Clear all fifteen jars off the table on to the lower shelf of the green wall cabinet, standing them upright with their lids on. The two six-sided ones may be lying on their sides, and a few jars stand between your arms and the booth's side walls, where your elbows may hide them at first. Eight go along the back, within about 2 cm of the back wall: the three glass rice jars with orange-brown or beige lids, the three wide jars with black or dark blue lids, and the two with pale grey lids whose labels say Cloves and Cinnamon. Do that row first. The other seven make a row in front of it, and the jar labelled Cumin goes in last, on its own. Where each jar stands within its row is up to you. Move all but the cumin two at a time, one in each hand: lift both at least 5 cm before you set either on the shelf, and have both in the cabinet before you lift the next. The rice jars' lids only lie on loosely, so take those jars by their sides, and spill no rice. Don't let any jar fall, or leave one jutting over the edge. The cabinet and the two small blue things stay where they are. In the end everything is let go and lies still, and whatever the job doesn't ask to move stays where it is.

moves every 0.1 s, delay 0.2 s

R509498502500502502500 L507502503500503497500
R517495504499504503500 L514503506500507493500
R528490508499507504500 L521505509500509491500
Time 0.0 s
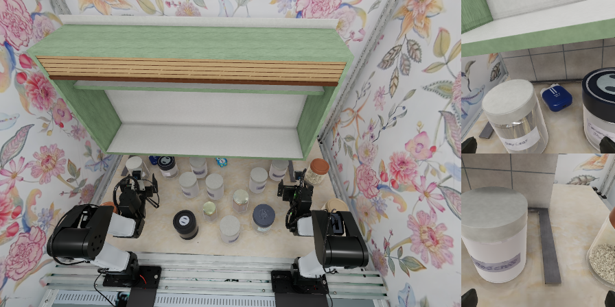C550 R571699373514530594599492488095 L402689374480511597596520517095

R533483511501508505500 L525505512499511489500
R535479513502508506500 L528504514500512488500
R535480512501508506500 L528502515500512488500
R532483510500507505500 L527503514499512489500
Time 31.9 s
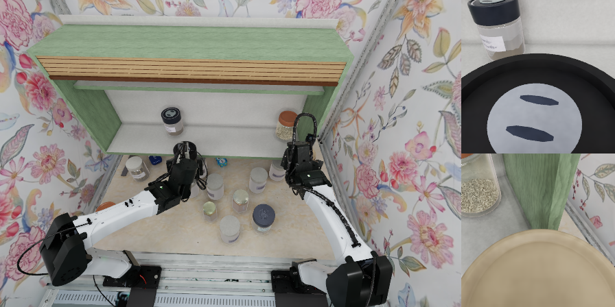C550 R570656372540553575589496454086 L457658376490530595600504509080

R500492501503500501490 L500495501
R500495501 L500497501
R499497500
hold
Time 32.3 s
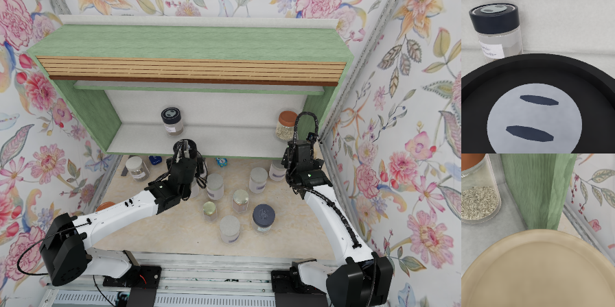C550 R570654372541551576589498454086 L457657376491527596600502509080

hold
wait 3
R493495507 L502494508
R485488514501501500490 L503489516500502500490
R477489523 L503488526
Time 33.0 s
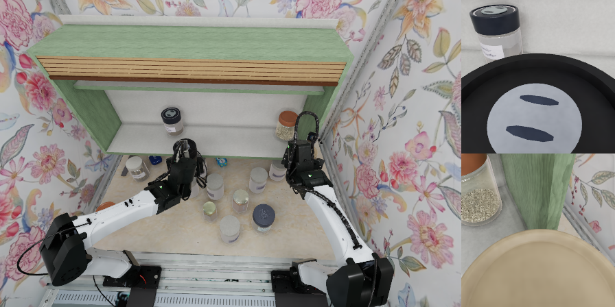C550 R570653372541550576589499454086 L457656377491527596600501509080

R473500529497500499490 L504495531498502502490
R474513530493501498490 L505503534497503503490
R476517529492501498490 L506506534497503503490
R476516528493501498490 L506506533498504503490
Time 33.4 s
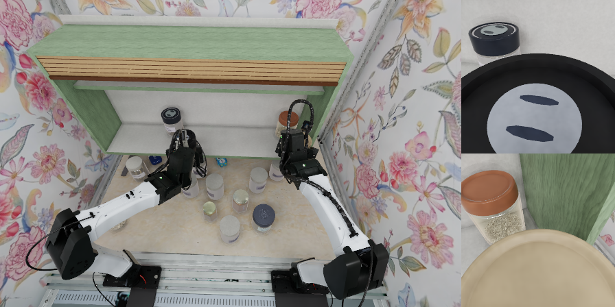C550 R563645381539546580589503454086 L457651385491525596600498509080

R476514528494501498490 L506503534499504502490
R475513528494501497490 L507501534500504501490
R475515529494501497490 L507499535500504501490
R475517528493501497490 L507499535501504500490
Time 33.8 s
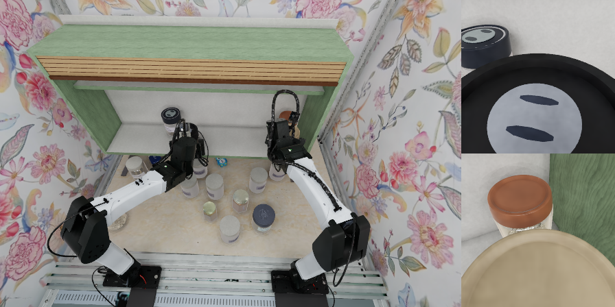C550 R554645392538547580589503455086 L457652396492528596600501508080

R476519528493501496490 L507499536501504500490
R477520528492500496490 L507500536501504500490
R477521529492500496490 L507501536500504500490
R480523530492501496490 L506503534500504501490
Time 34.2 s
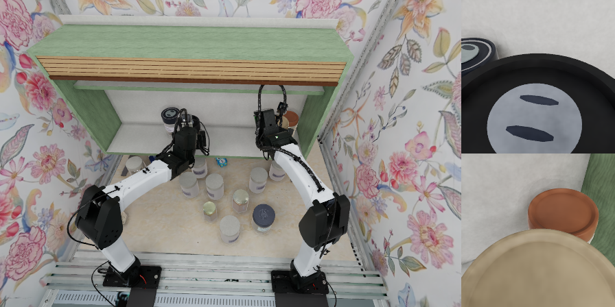C550 R546644403538546580589504455086 L458652407493527596600501507080

R484524528493502496490 L506505531500504501490
R490526519492502495490 L505507522500503501490
R496529514492503495490 L505510517499503501490
R499529512492503495490 L505510514
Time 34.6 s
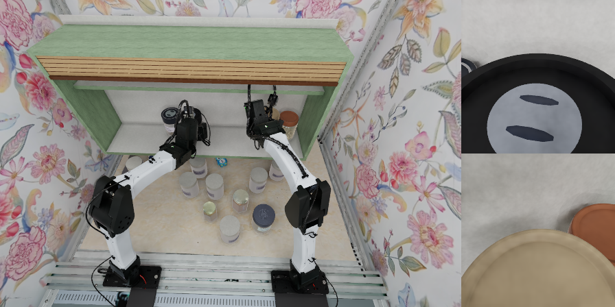C550 R539644415537546581589505456086 L459652418494526596600500506080

R500528512492504496490 L504508514
R500528511492503496490 L503507512
R502528508492503496490 L503506510
R503530504492503495490 L504505508
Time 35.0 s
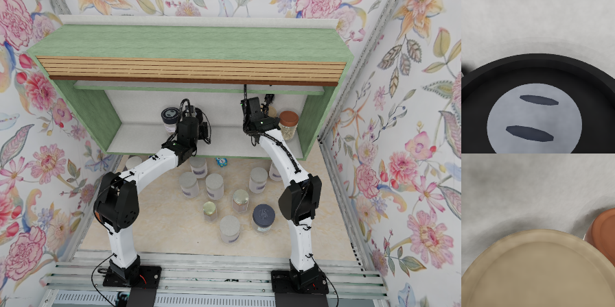C550 R538646420539546580589505454086 L459655422495528596600501505080

R503530503492503495490 L504504507
R503531503492503495490 L504504507
R504531504492503496490 L503505507
R504530502492503496490 L503505506
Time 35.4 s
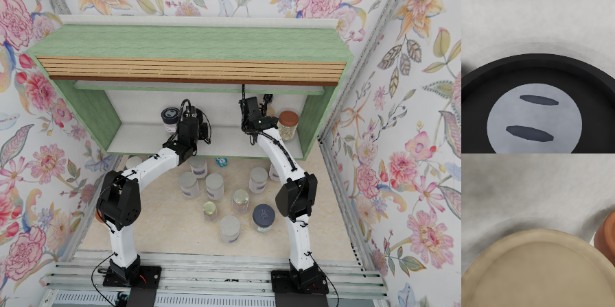C550 R537647422540547579588505453086 L459657423495529596600501504080

R503527501493502496490 L503504505
R503524499493502496490 L503503504
R503523499493502495490 L503503503
R503523499493502495490 L503503503
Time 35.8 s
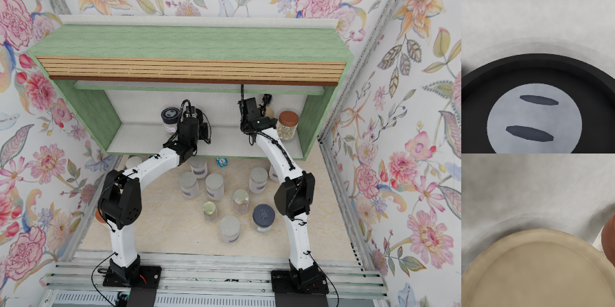C550 R537650423541547578588504452086 L459658424496528596600501504080

R503523499493501495490 L503504503
R503521499494501496490 L502504502
R502516499495500497490 L501503501
R502511498496500498490
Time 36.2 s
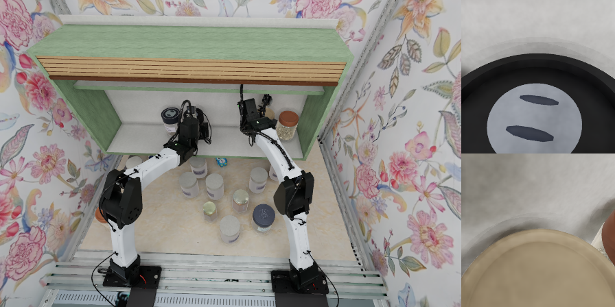C550 R537652423542548577587502451086 L460658425496527596600501503080

R501509498497500498490
R501507499
R500505500
R500502500
